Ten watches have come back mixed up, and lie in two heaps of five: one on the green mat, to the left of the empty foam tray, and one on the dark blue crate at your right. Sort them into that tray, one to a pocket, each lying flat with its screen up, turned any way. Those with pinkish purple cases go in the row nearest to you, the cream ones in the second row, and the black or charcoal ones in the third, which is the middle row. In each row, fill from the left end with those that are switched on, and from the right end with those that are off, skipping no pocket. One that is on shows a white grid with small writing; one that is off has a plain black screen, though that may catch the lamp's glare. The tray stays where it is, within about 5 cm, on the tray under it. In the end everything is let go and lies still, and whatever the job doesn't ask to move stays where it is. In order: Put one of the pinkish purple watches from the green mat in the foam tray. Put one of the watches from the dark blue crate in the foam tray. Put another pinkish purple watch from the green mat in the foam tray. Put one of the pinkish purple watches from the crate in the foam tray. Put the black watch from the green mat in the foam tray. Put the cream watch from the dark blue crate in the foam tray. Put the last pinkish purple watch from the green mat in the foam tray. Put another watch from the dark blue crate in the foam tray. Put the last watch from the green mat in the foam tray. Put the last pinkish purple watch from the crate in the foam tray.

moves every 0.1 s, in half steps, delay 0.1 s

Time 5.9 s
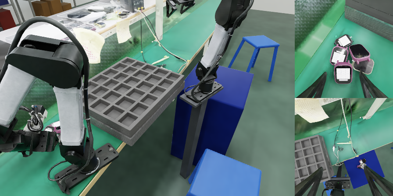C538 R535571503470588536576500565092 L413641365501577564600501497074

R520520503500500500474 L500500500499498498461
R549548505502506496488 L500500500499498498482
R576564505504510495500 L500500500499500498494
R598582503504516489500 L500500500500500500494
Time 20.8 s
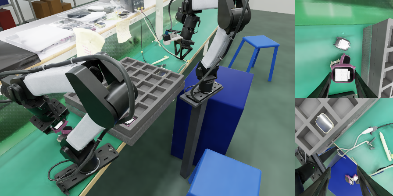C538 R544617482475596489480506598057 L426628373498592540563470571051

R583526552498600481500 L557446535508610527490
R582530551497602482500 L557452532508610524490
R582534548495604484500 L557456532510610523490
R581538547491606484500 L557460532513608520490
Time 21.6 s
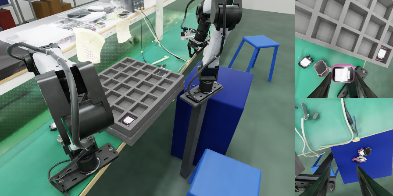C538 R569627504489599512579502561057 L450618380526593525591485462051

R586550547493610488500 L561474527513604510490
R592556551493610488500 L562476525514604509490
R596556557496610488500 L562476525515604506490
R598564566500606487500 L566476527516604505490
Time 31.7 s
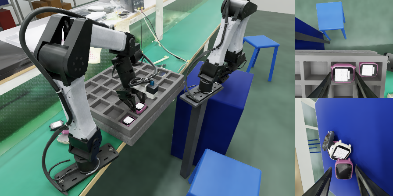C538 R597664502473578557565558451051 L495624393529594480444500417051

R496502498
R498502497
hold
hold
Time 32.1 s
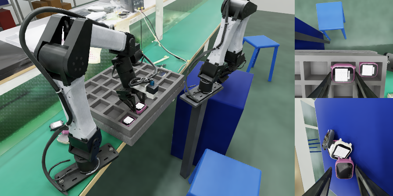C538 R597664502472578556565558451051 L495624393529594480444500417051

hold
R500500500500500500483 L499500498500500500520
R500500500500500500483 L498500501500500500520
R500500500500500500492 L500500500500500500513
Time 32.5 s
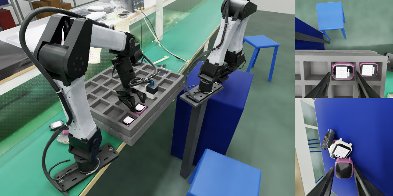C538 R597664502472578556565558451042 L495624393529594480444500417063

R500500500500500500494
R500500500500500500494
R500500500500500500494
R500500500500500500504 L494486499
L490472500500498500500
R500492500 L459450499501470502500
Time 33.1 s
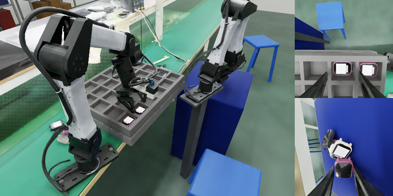C538 R597664502472578556565558451041 L495624392528594479444498417070

R500484497 L428428505508442501500
R485458497501488494500 L405430504514416502500
R477430500505476486500 L396454496512404503500
R460406508511448472500 L397486483502396503500
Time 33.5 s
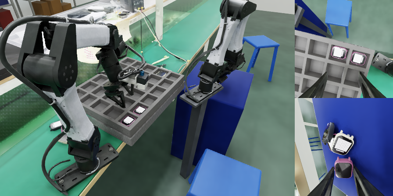C538 R592660499466579551564559451041 L480615392534594495478503403070

R448400507514426462500 L401500482498394504500
R448406507519410455500 L407504483498394501500
R455412507525404453500 L410506488501392502500
R459424499528400454500 L412508490503392500500
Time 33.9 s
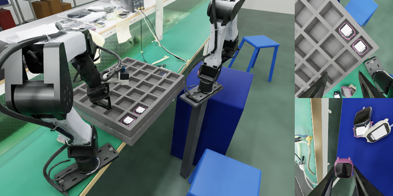C538 R579647497456582538581554477041 L466615389532594511527502404070

R459430496527398457500 L413510488503392498500
R461436492530396457500 L413514488505390496500
R462440489531396461500 L415516487504390495500
R462442484532396463500 L413518486505390494500
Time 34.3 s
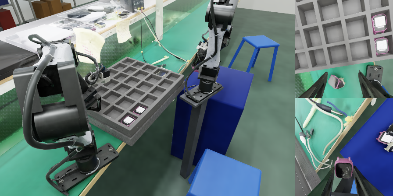C538 R568637492452586519587542527041 L452618387520593530575505434070

R464444482533396467500 L409520484505390494500
R464446480533398470500 L405524482508392494500
R463448475532398473500 L403528481510392493500
R463450471535398476500 L396536479511392492500
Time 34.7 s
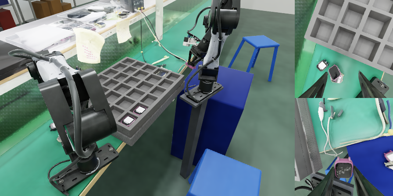C538 R559629485456590501563529572041 L437622386502591542599505486070

R464452470534398479500 L392542477511394492500
R463454465534398482500 L409544479508414491500
R464454462532398483500 L428544482506434491500
R463456458532400486500 L456534486502458493500
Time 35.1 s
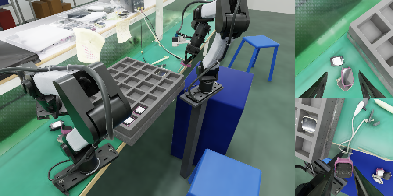C538 R550622475468594487509516598041 L419629384481587545592501539070

R462456456530400487500 L474524489500476497500
R458458449530402490500 L485510494500488500500
R456460443530404493500 L491504494498492501500
R457464437526412495500 L492500493498494501500
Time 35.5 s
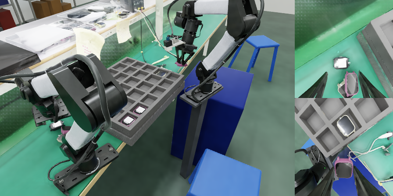C538 R541617463482597482453508588041 L417633384480588543589498546070

R455468434525420496500 L491498494500494503500
R457488437522436499500 L492498496500494503500
R458506439520450500500 L494500495500494503500
R475524467514476499500 L494500495
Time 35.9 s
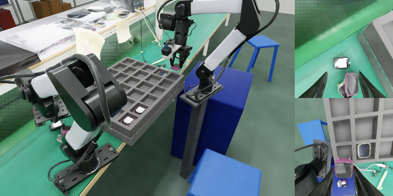C538 R535614451491598483421503561041 L416633383479588543588498547070

R488538491510496500500 L495498496
R503538508508504497500 L496496498
R506528508506504498500 L497496500
R503514508507502500500
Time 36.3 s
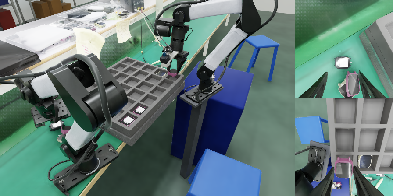C538 R532619447492599485416502555041 L416633383478588542587499549070

R502508509
R500504507
R500504507
R500504507
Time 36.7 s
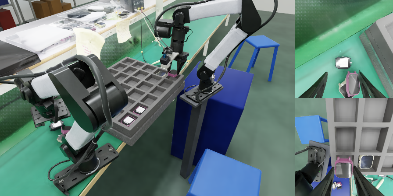C538 R533620447493599486417502555041 L416633383477588542587499549070

R500504507
R500502507
R501502504
hold
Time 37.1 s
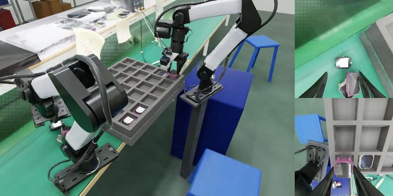C538 R533621448493599488417501555041 L416633383477588542587499549070

hold
hold
hold
hold
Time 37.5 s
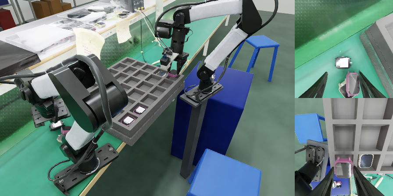C538 R533621448493599489417500556041 L416633383477588542587499549070

R501504502 L498508504497500500500
R501508502 L496518505
R502512503 L498536507493498498500
R502514503 L500550507489496496500
R502514503 L502550506491496494500
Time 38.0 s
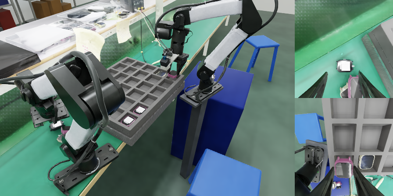C538 R533622448492599489417500556041 L413635384475587542587501550070

R501514502 L502546503492496496500
R501510502 L504534502494498495500
R501506502 L507528502494500495500
L507520502
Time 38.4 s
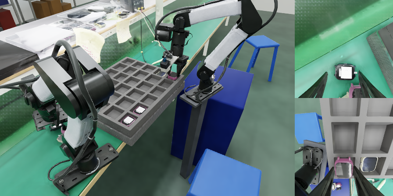C538 R533624448493599489417500556041 L412641385475588540586501552070

L508516501
L509512498
L507510500
L507510500
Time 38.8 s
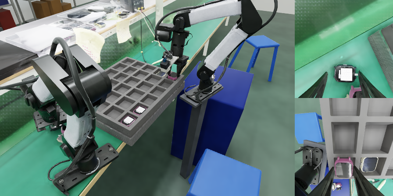C538 R533624448493599489417500555041 L413642385475589539586501552070

L507510500
L507508500
L504504499
hold
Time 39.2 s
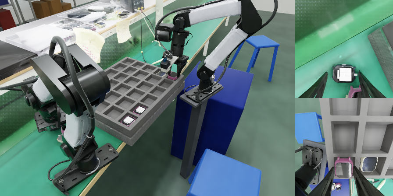C538 R533624448492599489417500555041 L413643385476589538586501551070

hold
hold
R500500500497502500537 L500500500500500500473
R500500500497502500537 L500500500500500500473
R499500498497500500519 L500500500500500500487
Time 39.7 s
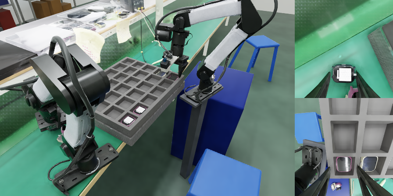C538 R533624449492599489417500556076 L413643385477589538586501551051

L500500500500500500493
L500500500500500500493
L500500500500500500493
R504488505
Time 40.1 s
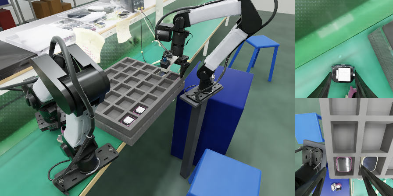C538 R533624448492599488417500556076 L413643385477589538586501551051

R506474511500502500500
R516460541499514506500 L502492499
R519446568497526512500 L503484498
R526452586497534520500 L516458495500506500490
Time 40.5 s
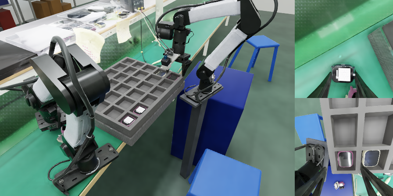C538 R536622452494599486422504562076 L414643385477590538586501551051

R527464588495536524500 L525432493501512502490
R536476586497540525500 L541392501506534505490
R538482586495544526500 L553362510512556509490
R544490590496552531500 L574350524516580511490
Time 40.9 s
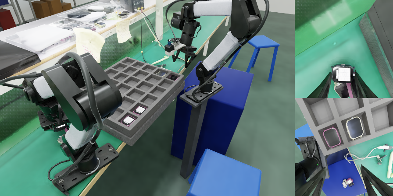C538 R544619468480597487445500584076 L422636380485593533589498545051

R547494595497560532500 L590354532518596511490
R554500597501568537500 L604364547519604508490
R560506595502574539500 L609372557519606505490
R565514589505578539500 L613408579518602504490
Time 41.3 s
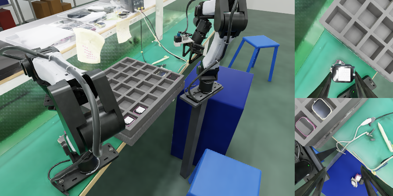C538 R555621484461592496485498599076 L438615382502592538600498499051

R567522577506580541500 L616444593514594499490
R573532560504584542500 L586508573509570496490
R577538552504588545500 L553546553509550496490
R585544538507590545500 L527556522508530497490
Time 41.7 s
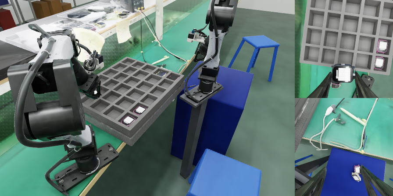C538 R572627499450582529539491592076 L454613397520591538588501452051

R589550528511590547500 L521554501502520496490
R597560509515590546500 L516530498504512495490
R602570498518588547500 L513514500504510495490
R590580486516576543500 L512502503505508494490
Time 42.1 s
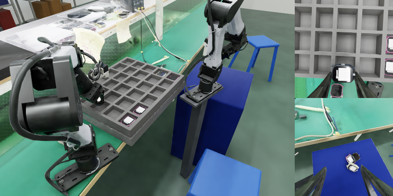C538 R590637504460570559576489564076 L455620396521591535585501447051

R575588483516566541500 L512496503505508494490
R533576497510540533500 L512496503504506495490
R495560514503522530500 L510494503504506495490
R482534519500508523500 L510494503504506495490
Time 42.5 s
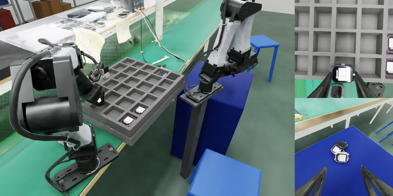C538 R605652503475559577593493535076 L455621397522591536584501446051

R477522515497504520500 L510494503504506495490
R482510509497502515500 L510494503504504495490
R484506505497502512500 L507496502
R488502504499502508500 L504496502
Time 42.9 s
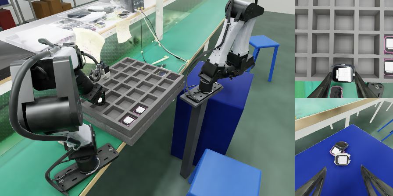C538 R604656505474558577595499533076 L456621397524590536583500444051

R487502503499500508500
R487502503499500508500
R487502503499500508500
R490502500499500506500
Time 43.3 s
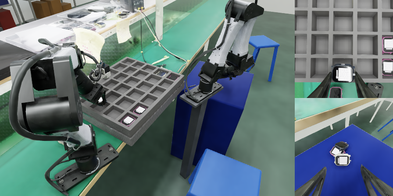C538 R603656505474558577595500532076 L457621397525590536583499444051

R494502499
R497500500
hold
hold
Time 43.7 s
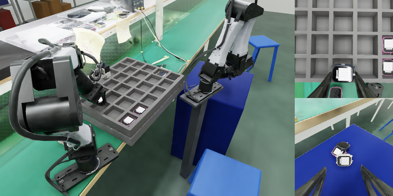C538 R602656505473557577595503532076 L457620397525590536583499444051

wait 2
R499508506499498498500 L500502503
R498516511496498498500 L502508506
R495530516492500499500 L504514505498498501490
R497540520486502498500 L506522501
R498542517486504501500 L504526495494496499490
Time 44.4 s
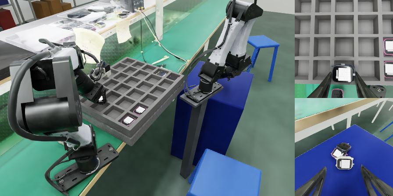C538 R601658507471558577594501534076 L457620399525589539582501443051

R502538516487506500500 L501526494493496500490
R508528514492506499500 L500522493493496500490
R510522510494506499500 L498518494493496500490
R512514506496506498500 L498516494493496500490
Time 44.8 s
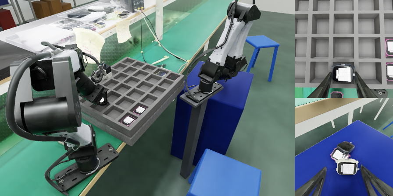C538 R599664510471560574594503534076 L457622399525588539583501444051

R512510506496504498500 L498514494493496500490
R511508504496504498500 L498514494493496500490
R512506503 L498514494493496500490
R514504505496504495500 L498512494494498502490
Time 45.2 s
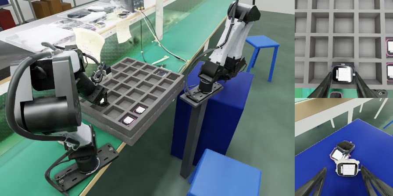C538 R598665510471561574594504533076 L457623398526589538583500444051

R514504505496502495500 L498506497
R514504505
R514502505
R511502504
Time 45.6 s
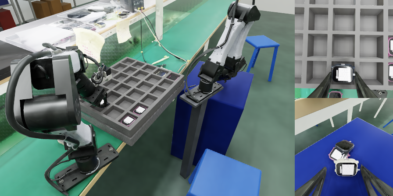C538 R599665510472562574594504533076 L457624398524590537583500445051

R506500501
hold
hold
hold
